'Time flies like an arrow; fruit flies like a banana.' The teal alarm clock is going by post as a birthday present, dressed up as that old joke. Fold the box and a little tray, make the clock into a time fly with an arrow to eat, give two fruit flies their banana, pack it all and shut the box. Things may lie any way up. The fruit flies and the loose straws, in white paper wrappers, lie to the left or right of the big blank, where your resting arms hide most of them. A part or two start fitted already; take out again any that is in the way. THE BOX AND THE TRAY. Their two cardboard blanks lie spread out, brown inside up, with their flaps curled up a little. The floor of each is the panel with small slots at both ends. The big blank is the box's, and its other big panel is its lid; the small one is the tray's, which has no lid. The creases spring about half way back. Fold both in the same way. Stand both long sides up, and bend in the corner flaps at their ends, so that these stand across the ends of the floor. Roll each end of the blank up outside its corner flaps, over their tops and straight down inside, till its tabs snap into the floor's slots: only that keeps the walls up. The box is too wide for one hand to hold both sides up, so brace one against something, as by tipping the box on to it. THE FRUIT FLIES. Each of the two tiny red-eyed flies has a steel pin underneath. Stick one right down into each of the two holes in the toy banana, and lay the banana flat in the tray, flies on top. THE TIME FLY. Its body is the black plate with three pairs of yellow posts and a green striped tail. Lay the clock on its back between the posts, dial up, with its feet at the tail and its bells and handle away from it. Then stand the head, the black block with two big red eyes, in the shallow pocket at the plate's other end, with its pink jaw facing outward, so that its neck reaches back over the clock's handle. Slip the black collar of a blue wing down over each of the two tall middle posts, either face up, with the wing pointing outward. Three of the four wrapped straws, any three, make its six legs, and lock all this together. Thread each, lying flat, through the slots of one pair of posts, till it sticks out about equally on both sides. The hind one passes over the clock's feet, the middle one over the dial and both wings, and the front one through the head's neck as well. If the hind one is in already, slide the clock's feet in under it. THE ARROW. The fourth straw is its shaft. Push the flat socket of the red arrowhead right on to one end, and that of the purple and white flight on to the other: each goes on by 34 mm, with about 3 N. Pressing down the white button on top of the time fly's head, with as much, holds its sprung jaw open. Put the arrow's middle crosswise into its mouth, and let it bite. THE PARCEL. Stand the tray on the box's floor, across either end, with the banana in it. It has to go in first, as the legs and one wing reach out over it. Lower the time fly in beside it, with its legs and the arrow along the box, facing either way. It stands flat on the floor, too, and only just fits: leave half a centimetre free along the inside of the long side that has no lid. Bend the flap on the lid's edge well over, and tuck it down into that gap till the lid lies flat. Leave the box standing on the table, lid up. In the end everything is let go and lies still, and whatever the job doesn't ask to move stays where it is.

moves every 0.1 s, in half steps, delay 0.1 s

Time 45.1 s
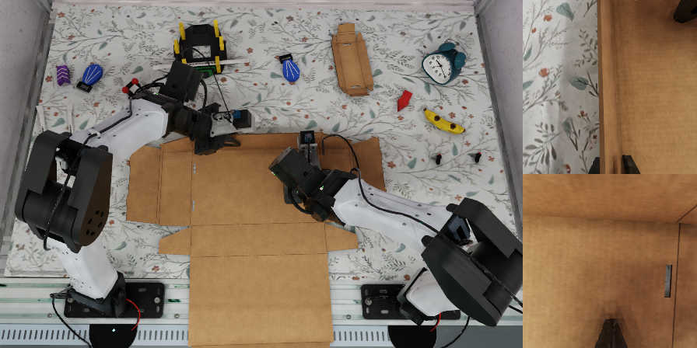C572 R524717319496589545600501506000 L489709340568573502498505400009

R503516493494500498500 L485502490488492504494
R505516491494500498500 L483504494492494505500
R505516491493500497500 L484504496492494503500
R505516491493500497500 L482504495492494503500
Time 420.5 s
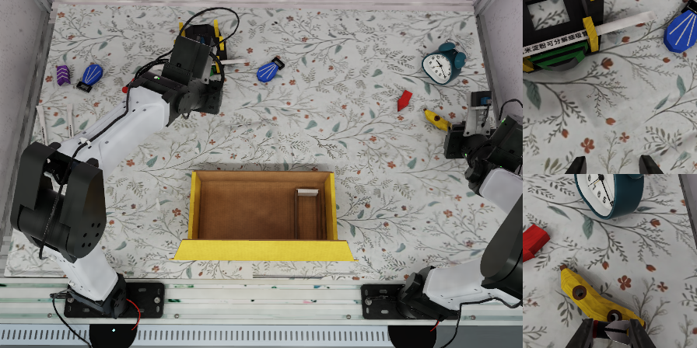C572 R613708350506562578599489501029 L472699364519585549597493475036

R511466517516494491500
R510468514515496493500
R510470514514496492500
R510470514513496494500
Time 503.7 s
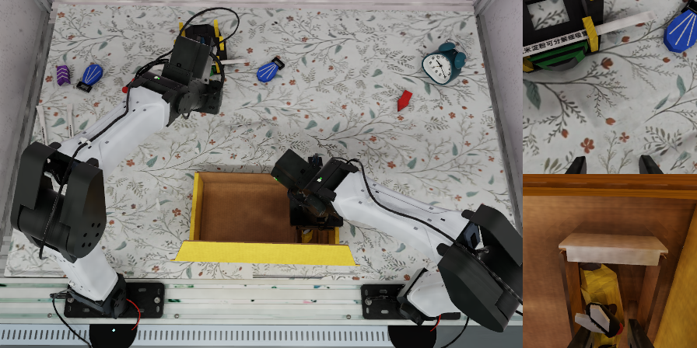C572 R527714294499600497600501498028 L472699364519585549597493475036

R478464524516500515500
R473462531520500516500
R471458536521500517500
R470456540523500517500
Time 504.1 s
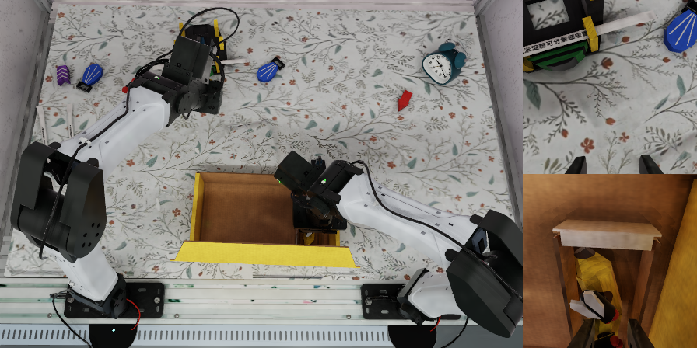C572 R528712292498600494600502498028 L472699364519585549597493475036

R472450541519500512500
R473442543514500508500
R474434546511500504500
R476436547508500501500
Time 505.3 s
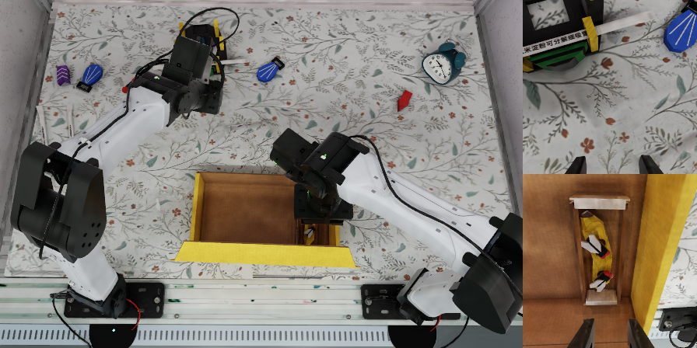C572 R529695291506599486600493496028 L472699364519585549597493475036

R473470537522498515500
R472470539522496515500
R472470541524496516500
R472470541524498516500
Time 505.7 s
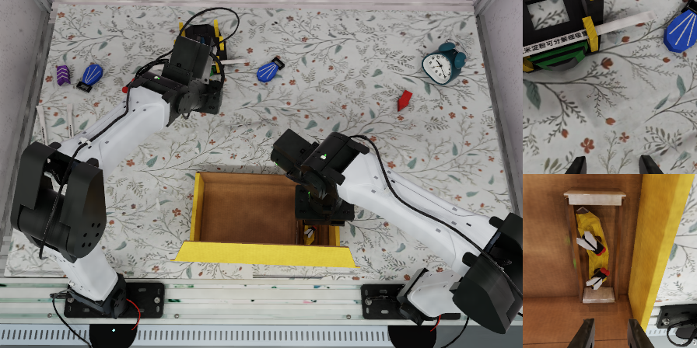C572 R530695291507599485600493496028 L472699364519585549597493475036

R470470540524498516500
R470470540524498516500
R470470540524496516500
R470470540524496516500
R470470540524498516500
R500500500500500500500
hold
R499500504
R488494519511498506500
R481492527514498508500
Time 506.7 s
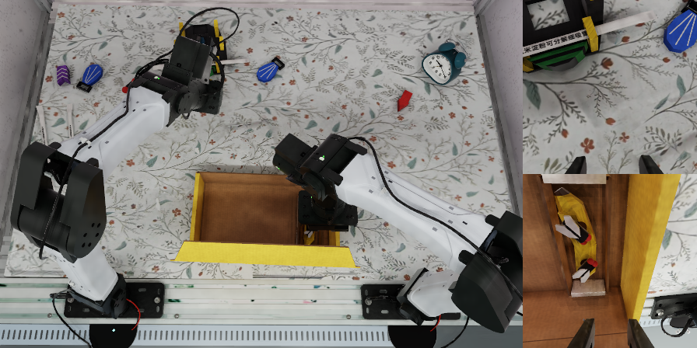C572 R532696287510597479599489497028 L472699364519585549597493475036

R480492529516498508500
R480490531516498508500
R480492531516498508500
R480492531516498508500
R479492533516498508500
R479492533516498508500
R479492533516498508500
R479490533518498509500
R479490533518498509500
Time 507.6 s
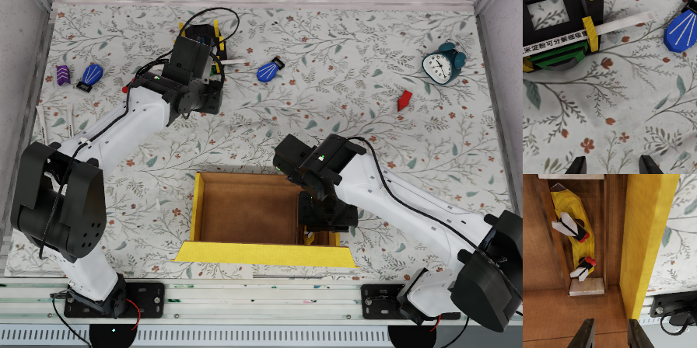C572 R533696287511597478599488497028 L472699364519585549597493475036

R479490533517498511500
R478490530515498510500
R478490530515498510500
R478490530517498511500
R478490530515498510500
R478490530515498510500
R478490530515498510500
R478490530515498510500
R478490530515498510500
R479490528516498508500
R485492522512498507500
R494494515509498504500
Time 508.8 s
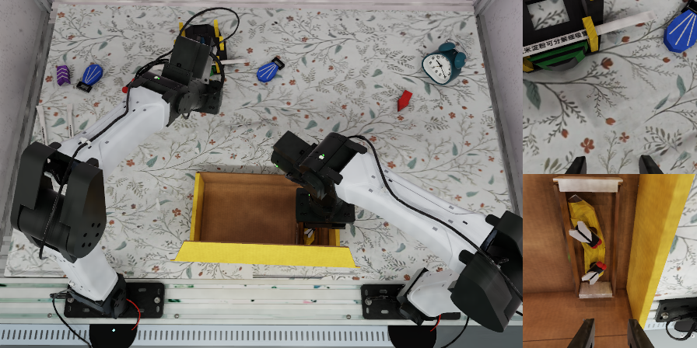C572 R530695289508598482600492496028 L472699364519585549597493475036

R498496510506500500500
R499496508506500500500
R499496508506500500500
R501496509506500500500
R501496509506500500500
R501496509
R500496506
R500496506
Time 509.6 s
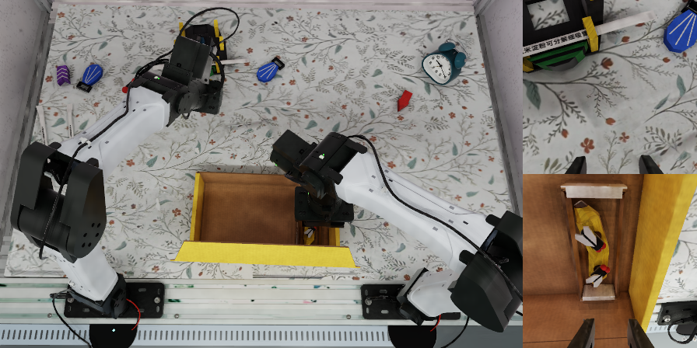C572 R530695290507598483600492496028 L472699364519585549597493475036

R500494506
R500494504
R500494504
R500494504
R500494504
R500494504
R499494504
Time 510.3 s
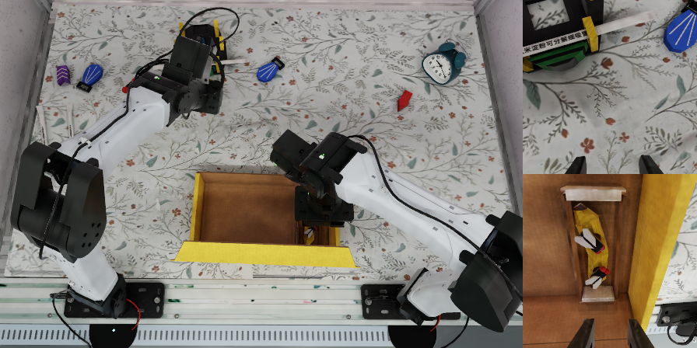C572 R530695290507598484600492496028 L472699364519585549597493475036

R499496504
R499496502
hold
hold
R500500500
R500500500500500500500
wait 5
R484486520512498509500
R470468540523496517500
R471470538523496517500
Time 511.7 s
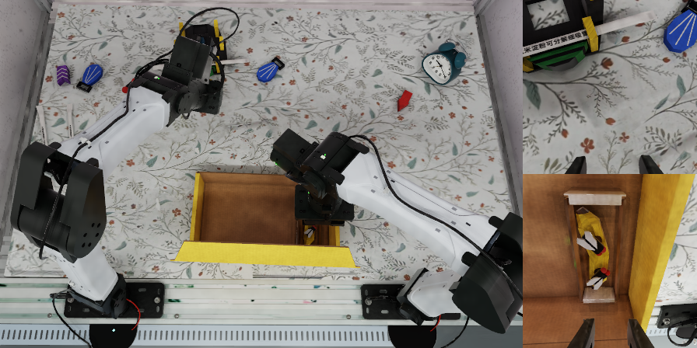C572 R529694291506599487600493496028 L472699364519585549597493475036

R479478526517496511500
R493494512507498505500
R496502505
R496502505
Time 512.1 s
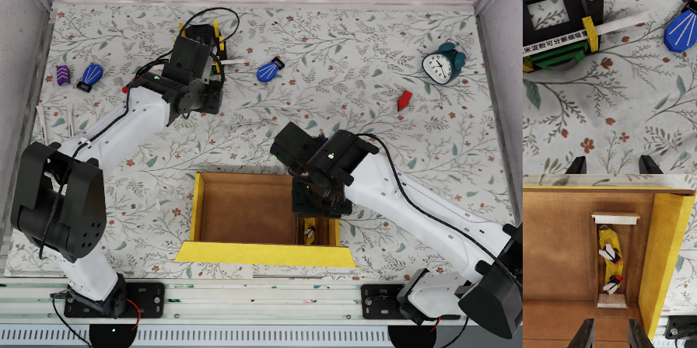C572 R527691295500600495600499496028 L472699364519585549597493475036

R497502503
R497502503
R497502503
R497502503
R497502503
R497502503
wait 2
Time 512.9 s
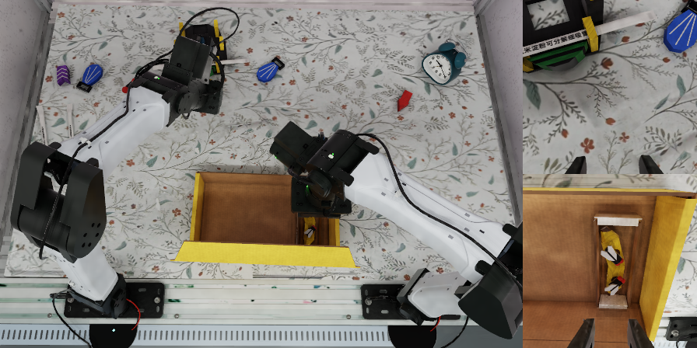C572 R526691295500600495600500496028 L472699364519585549597493475036

hold
hold
L486466520502492501500
L470434540506486502500
L458430561509480504495
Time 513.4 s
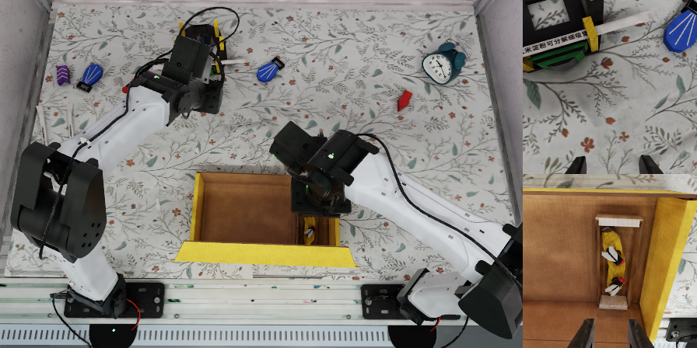C572 R526691295499600495600500497028 L472699364519585549597493475036

L441452572511474504495
L431490568505470508500
L429512563501470509500
L434508563503472510500
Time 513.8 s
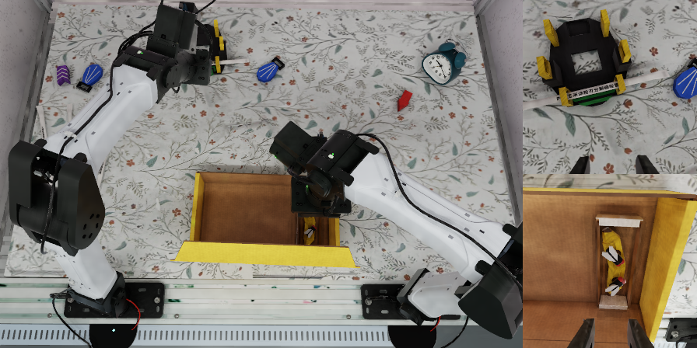C572 R526691295499600495600500497028 L466686375515580558598494483031

L439498558506474507500
L449492551508478507500
L459504540507480505494
L466516532505484504494
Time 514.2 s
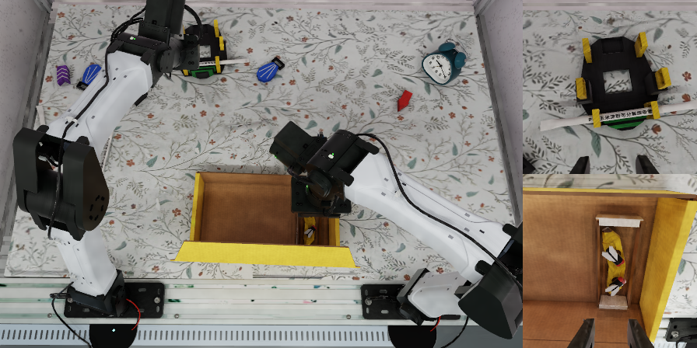C572 R526691295499600495600500497028 L458687384504579562600498496030

L472522530503486503500
L475520531506488502500
L478514530506488502500
L480508529508488501500
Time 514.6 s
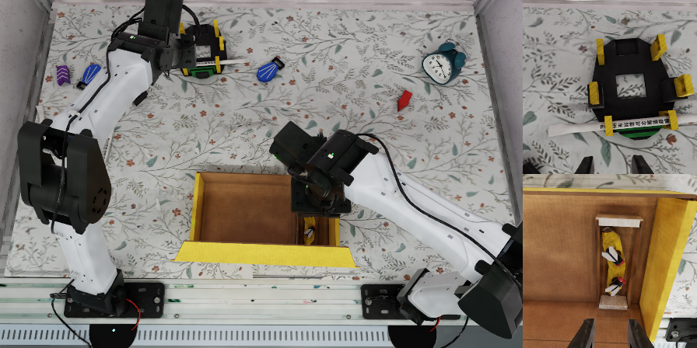C572 R526691295500600495600500497028 L454690386500579561600500500026

L480506529508490501500
L480506529508490501500
L479508526506490502500
L483508521504492501500
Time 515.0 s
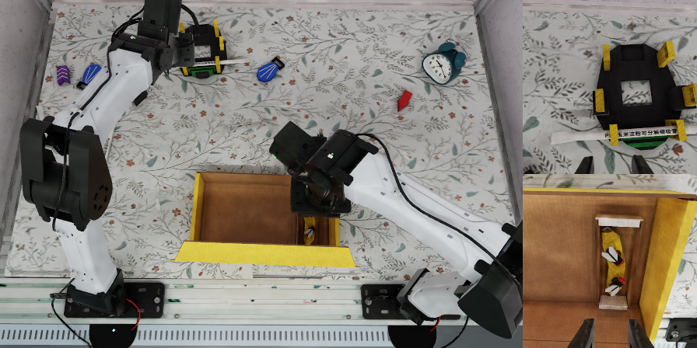C572 R526691295500600495600500497028 L453691388499578563600500502026

L487504518504492501500
L489498517504494500500
L489498517506494500500
L489498517506494500500
L490498515504494500500
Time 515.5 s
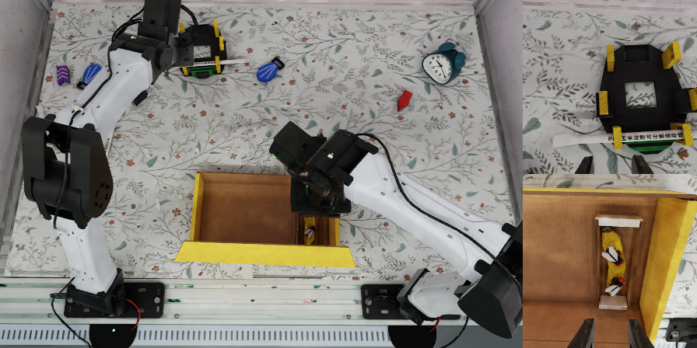C572 R526691295500600495600500497028 L452692389498578563600501503026

L491500514504494501500
L491502514504494501500
L489502513502494501500
L491502514502494501500
L491502514502494501500
L491502512
L489504511
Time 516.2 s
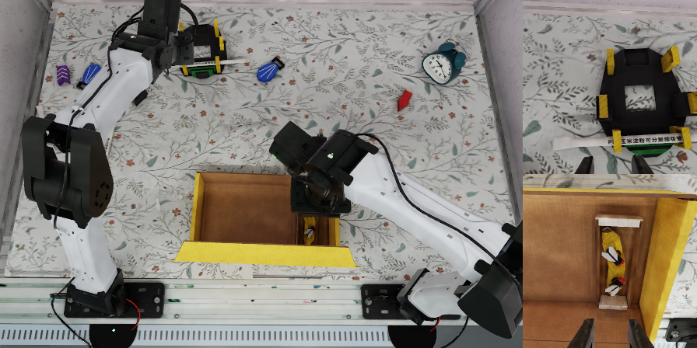C572 R526691295500600495600500497028 L452691390497577564600500504026

L489504511
L490504509
L490504509
L490504509
L490504509
L490504509
L490504509
L493502506
L494500504
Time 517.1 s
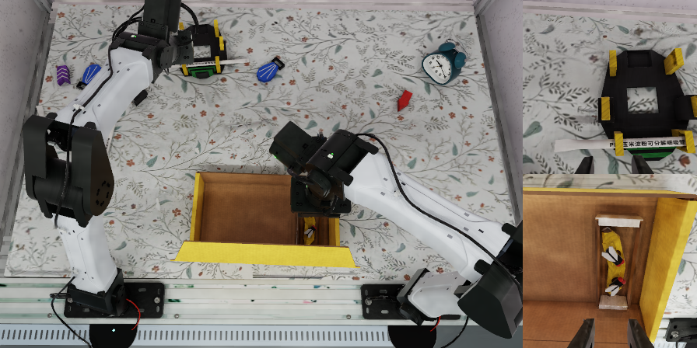C572 R526691295500600495600500497028 L452692390496577564600501505026

L496500505
L496500505
L496500505
L497502503
L497502503
L497500503
L497500503
L497500503
L497502503
L497502503
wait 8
L499512508
L498524516
L497524514
L496526516501498498500
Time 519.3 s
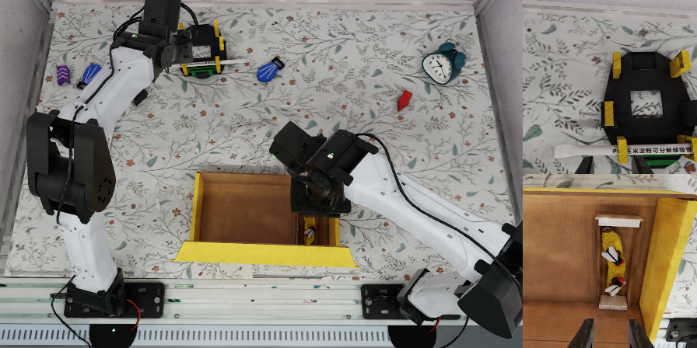C572 R526691295500600495600500497028 L451693392495577564600501506026

L499520515
L500518517
L504514512
L502510511
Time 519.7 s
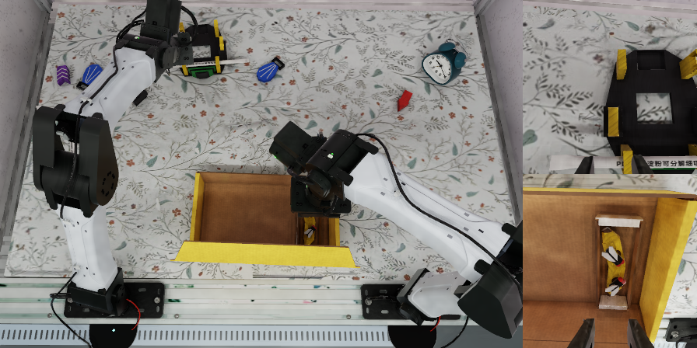C572 R526691295500600495600500497028 L450698393494578563600501508026

L502506511
L502508511
L502514511501500498500
L502516511
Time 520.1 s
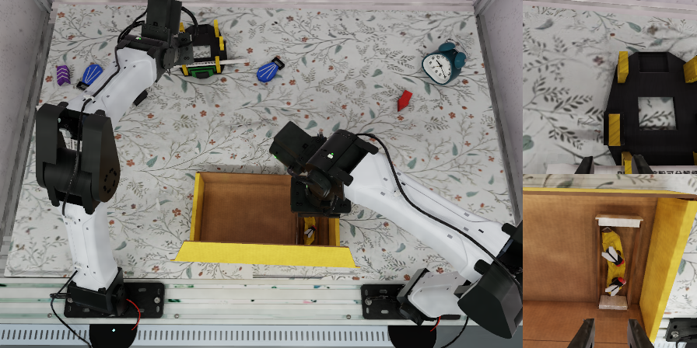C572 R526691295500600495600500497028 L450700395494577563600501508026

L503512510
L504504506
L503498503
L505496504
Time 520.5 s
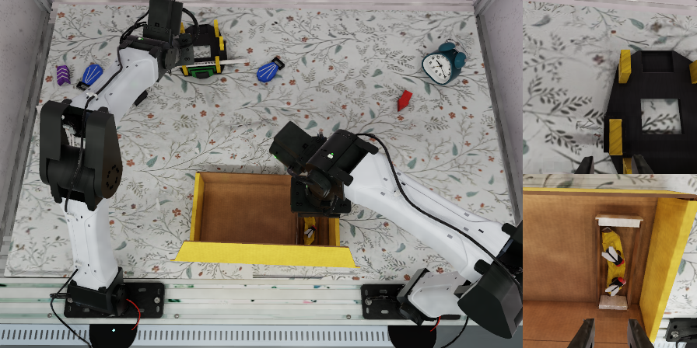C572 R526691295500600495600500497028 L449703396494578563600501508026

L504498501
L504498501
L504500501
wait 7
L502510507
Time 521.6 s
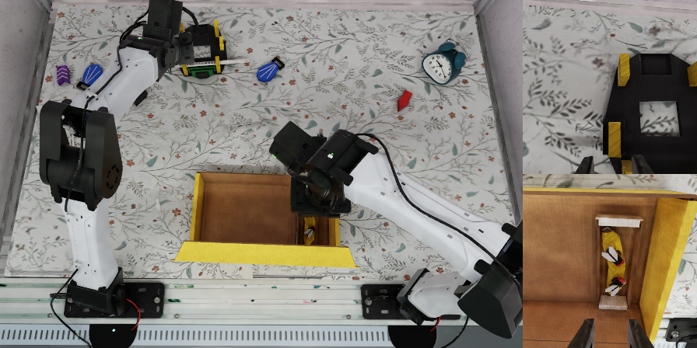C572 R526691295500600495600500497028 L450702397494577563600501508026

L501518513
L501522515
L501522515
L500514511
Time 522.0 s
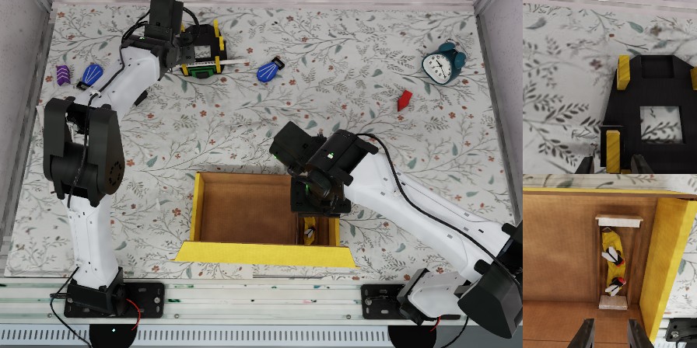C572 R526691295500600495600500497028 L450705398494577563600500508026

L502508511
L500508511
L499510513
L500512511
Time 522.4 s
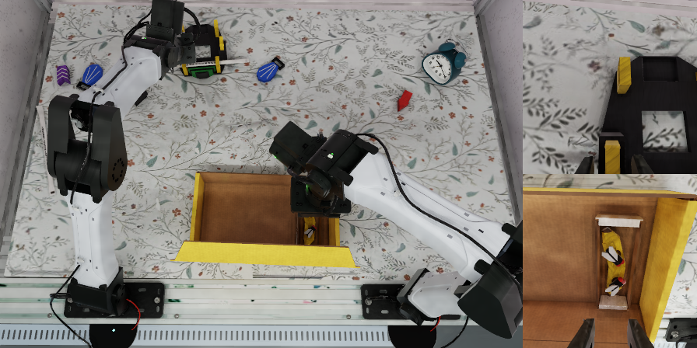C572 R526691295500600495600500497028 L450707400495577563600500509026

L500508506
L501504503
hold
hold
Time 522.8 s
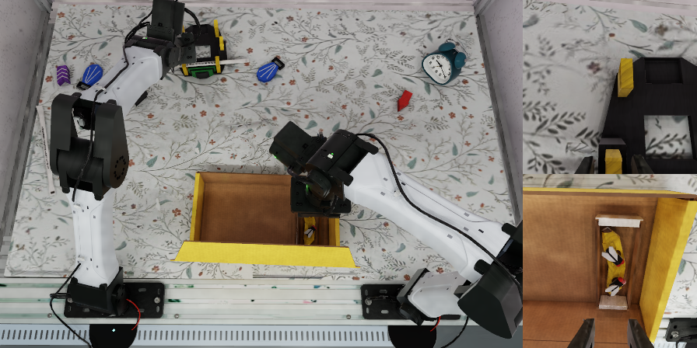C572 R526691295500600495600500497028 L450708401495577563600500509026

hold
L500498500501502503492
L500498500501502503492
L500500500499502502486
L500500500499502502488
L500500500499502502488
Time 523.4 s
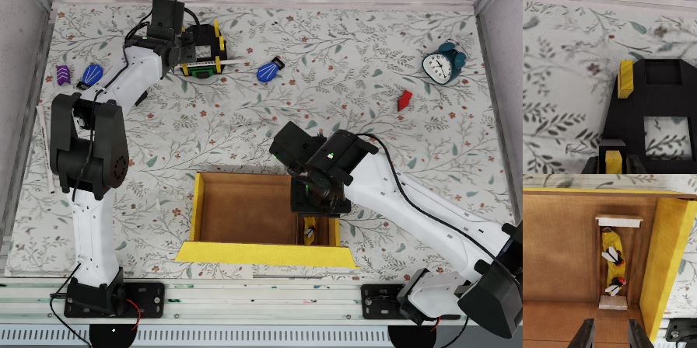C572 R526691295500600495600500497028 L450708401495577563600500509019

L500500500499502502492
L500500500499502502492
L500500500499502502492
hold
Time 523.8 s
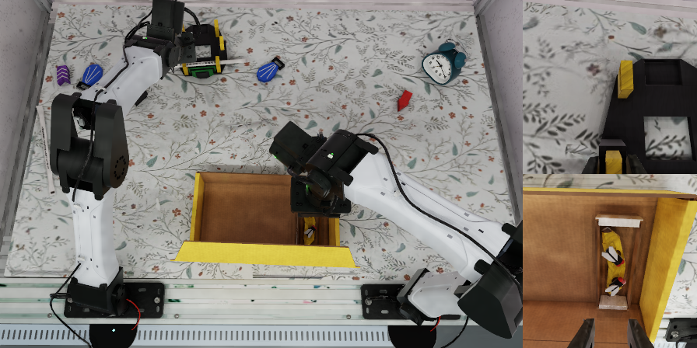C572 R526691295500600495600500497028 L450708401495577564600500508018

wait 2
L499500497
L501498498
hold
L500498500
hold
